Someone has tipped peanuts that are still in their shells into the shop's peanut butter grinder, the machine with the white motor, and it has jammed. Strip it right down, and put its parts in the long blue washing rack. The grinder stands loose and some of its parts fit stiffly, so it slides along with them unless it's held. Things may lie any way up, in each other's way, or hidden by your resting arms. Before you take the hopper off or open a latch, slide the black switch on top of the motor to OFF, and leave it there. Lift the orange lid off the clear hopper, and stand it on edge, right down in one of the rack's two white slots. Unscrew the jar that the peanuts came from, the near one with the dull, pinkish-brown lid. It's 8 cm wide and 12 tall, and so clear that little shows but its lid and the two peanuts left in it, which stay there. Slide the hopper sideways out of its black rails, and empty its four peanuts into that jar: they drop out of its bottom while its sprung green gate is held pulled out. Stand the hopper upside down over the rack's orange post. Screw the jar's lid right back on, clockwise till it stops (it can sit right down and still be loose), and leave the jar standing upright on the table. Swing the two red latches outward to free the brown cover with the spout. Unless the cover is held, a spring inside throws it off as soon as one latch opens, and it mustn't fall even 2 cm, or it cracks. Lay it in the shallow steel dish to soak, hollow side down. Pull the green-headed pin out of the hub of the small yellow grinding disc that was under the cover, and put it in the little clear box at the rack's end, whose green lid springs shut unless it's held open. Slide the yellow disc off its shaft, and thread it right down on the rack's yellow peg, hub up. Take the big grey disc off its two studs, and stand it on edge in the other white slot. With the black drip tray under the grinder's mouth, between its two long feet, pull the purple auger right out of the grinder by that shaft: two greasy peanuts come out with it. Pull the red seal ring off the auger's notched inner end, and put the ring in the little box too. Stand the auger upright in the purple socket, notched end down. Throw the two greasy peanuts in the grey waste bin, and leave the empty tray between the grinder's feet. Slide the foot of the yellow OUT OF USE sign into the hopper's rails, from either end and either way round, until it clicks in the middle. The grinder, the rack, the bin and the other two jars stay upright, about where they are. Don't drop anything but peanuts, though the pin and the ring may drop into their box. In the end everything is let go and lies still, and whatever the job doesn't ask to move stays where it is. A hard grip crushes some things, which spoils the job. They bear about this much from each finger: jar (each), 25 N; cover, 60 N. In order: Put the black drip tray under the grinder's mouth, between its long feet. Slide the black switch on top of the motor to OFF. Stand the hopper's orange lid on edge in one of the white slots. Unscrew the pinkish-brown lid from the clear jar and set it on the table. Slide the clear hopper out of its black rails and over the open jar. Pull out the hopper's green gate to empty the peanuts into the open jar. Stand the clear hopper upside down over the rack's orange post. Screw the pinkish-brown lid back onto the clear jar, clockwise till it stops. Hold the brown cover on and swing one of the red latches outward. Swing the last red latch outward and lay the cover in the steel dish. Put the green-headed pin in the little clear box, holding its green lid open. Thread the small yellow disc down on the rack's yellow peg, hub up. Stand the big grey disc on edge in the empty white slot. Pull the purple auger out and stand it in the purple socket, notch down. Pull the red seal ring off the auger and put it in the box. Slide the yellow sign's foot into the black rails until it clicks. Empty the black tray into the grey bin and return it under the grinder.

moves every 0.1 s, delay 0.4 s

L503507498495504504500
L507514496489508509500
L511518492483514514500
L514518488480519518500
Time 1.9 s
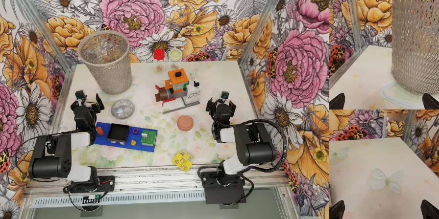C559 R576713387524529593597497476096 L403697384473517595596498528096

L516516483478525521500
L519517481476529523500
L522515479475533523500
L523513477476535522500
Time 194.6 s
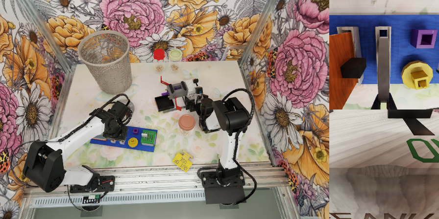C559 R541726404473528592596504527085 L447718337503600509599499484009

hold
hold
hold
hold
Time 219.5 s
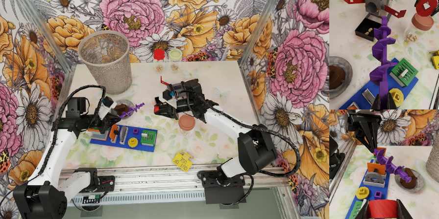C559 R491683354404527500500502600034 L450687347571559538559479422010

R499498503503505502490 L506500491458476488491
R500499504503504501490 L506500492458476489491
R500500503503504501490 L507500492458476490491
R500500503503504501490 L507499494458476491491
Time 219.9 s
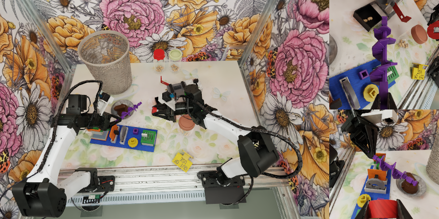C559 R488682352402522502503504600034 L451686345572562532568446451010

R500500503503504501490 L507499494459475491491
R501501503503504500490 L506500494458475492491
R500500503502503500490 L505501494458475493491
R500498502502502500490 L505501496458475493491
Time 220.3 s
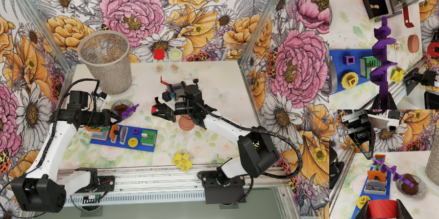C559 R488681352402521503504504600034 L452684344573564525567425496010

L505502496458475494491
L506503496458475495491
L506503496458476495491
L506505497458476495491
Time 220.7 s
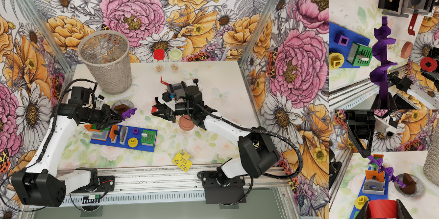C559 R488682353402521505506502600034 L453682344574565520557425533010

L505506497459477496491
L504509498462479497491
L504510499466481497491
L504515499471484498491
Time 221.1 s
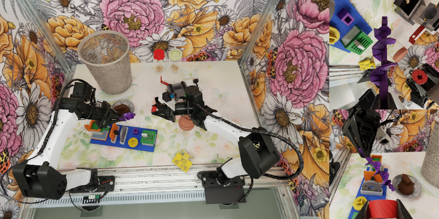C559 R488681353402521507507501600034 L455681345575565513537443573010

L503518500476487498491
L502524500483492499491
L501530499489496500491
L501532496491498501491
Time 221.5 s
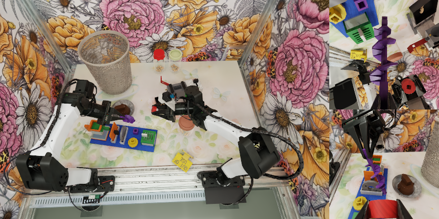C559 R488681353402521507507501600034 L455683346576565508519466592010

L500528494493499502491
L500520495494499501491
L500515496494499501491
L500513496495499501491
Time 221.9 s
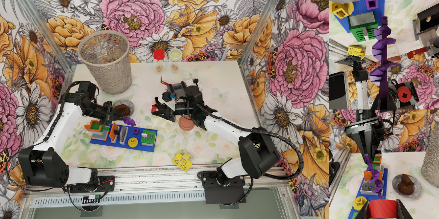C559 R488681353402521507507501600034 L456688346577564505514476596010

L501512495494499501491
L500512495494499501491
L500512494494499502491
L500510495495500502491
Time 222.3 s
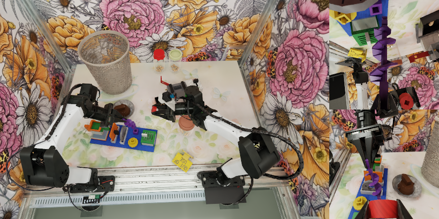C559 R488681353402521507507501600034 L456690346577564505513476596010

L500507497496500501491
L500505498
L500503499
hold
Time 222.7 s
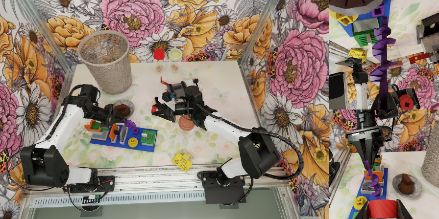C559 R488682353402521507507501600034 L456691345577564505513478597010

hold
hold
L500504500
L501507500501500501491
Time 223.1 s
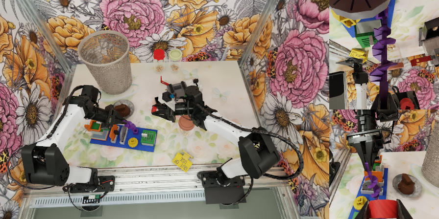C559 R488682353402521507507502600034 L456693345576564503512480597010

L499509498
L498508498
L496505499500500503491
L495505499499499504491
L496505499496498507491
L497505500493498510491
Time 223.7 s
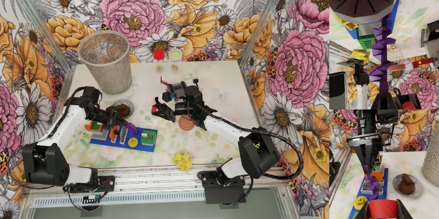C559 R488682353402521506507502600034 L456695344576565502513481597010

L503505504490497514491
L507505507487496517491
L511507510488497518491
L513507511489497516491
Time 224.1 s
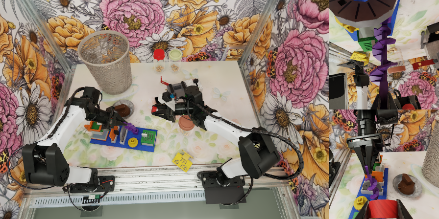C559 R488682353402521506507502600034 L456696344575566502513482597010

L510508509492498512491
L507508506495499507491
L502503503497499503491
L501499502
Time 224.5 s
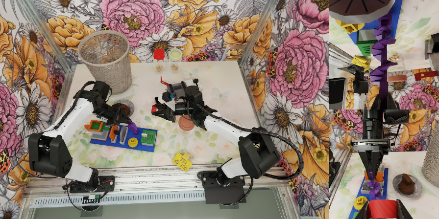C559 R488682353402521506507502600034 L461697348565575495516493598010

L500498501
hold
hold
hold
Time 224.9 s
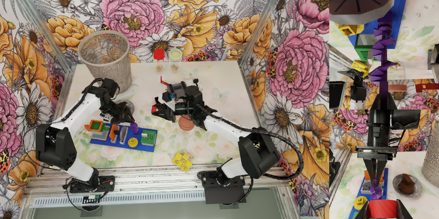C559 R488682353402521506507502600034 L463700349560579491516500599010

hold
hold
hold
hold
hold
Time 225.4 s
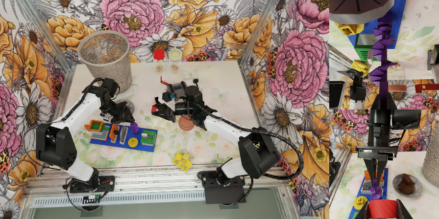C559 R488682353402521506507502600034 L463700350560580491515500599010

hold
hold
L500500500501500500521
L500500500501500500521
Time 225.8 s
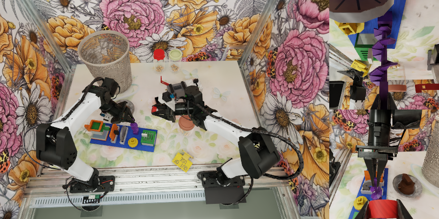C559 R488682353402521506507502600034 L463700350560580490515500599010

L500500500500500500517
hold
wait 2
L494492498499501500500
L488484495498502499500
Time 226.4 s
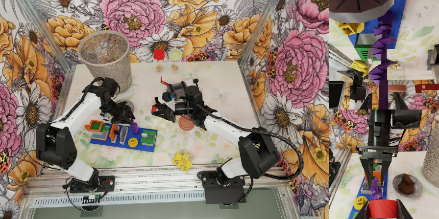C559 R488682353402521506507502600034 L463700350559580490515501599030

L489467499501501492524
L491456503504501485525
L500451505514504478514
L509448505523508474500
L515455503533514476500
L518463504540517479500
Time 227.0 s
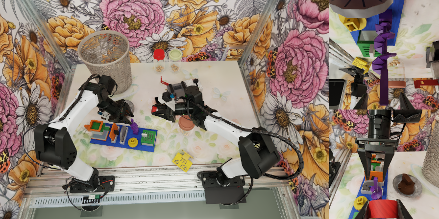C559 R488682353402521506507502600034 L461695350561579491515500599047

L519475504543518483500
L519480505545519485500
L520481507547519487500
L521481507549519488500
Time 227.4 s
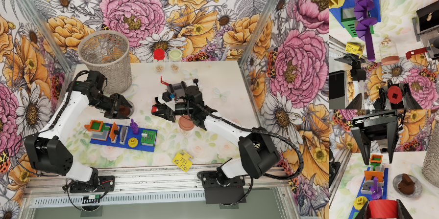C559 R488682353402521506507502600034 L462680351576565503520472594054

L521482507550518489500
L521482506550518489500
L521483506549517490500
L521483506547516491500
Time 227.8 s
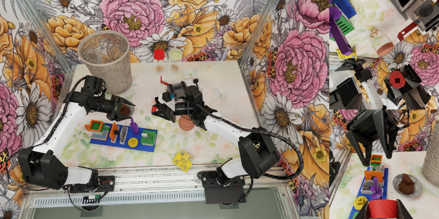C559 R488682353402521506507502600034 L466678351582556512528442577054

L520485505543514492500
L519485505540512492500
L518487504534510493500
L517488504530508494500
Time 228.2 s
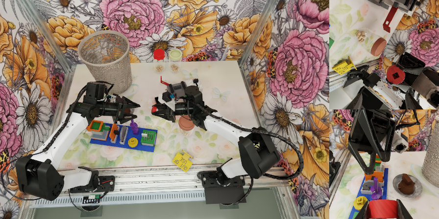C559 R488682353402521506507502600034 L472678351588545517534417545054

L514490503523506495500
L511494502518505496500
L507495503514503497500
L504495504511502498500
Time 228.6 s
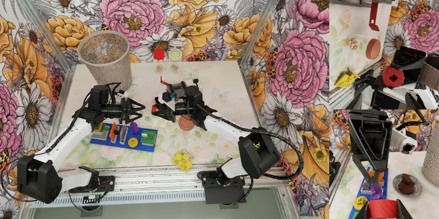C559 R488682353402521506507502600034 L478678351591536519534407515054

L502495505510501498500
L501496504509501498500
L502496504509501498500
L501496504508501498500
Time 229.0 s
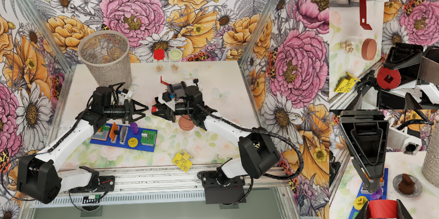C559 R488682353402521506507502600034 L480678351593533518533406507054

L501496504507500498500
L501496503505500499500
L501498502504500499500
hold
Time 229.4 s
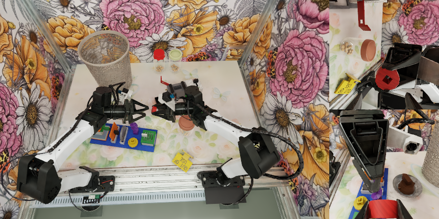C559 R488682353402521506507502600034 L480677351593532519532405505054

hold
hold
hold
L506501503500499500500
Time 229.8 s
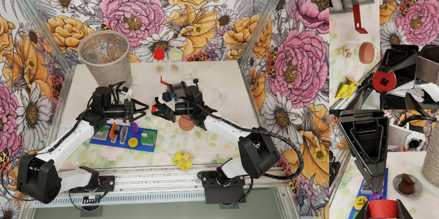C559 R488682353402521506507502600034 L481676352593530520531405499054

L513501507500498499500
L519503508
L521505508
L519505506498498500500
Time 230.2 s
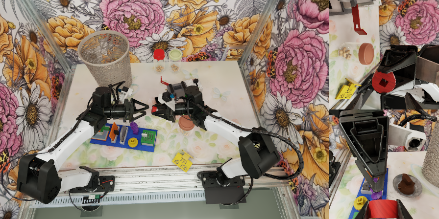C559 R488682353402521506507502600034 L481676352593530521531405498054

L516505504498499500500
L509503504
L505499505
L502496504
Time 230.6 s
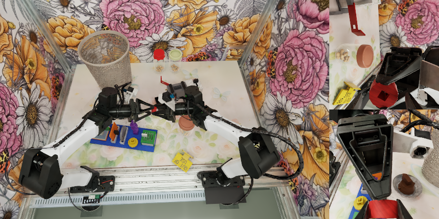C559 R488682353402521506507502600034 L488679353593530520531405497054

L501496503
L501497503
L501497503
L501497502
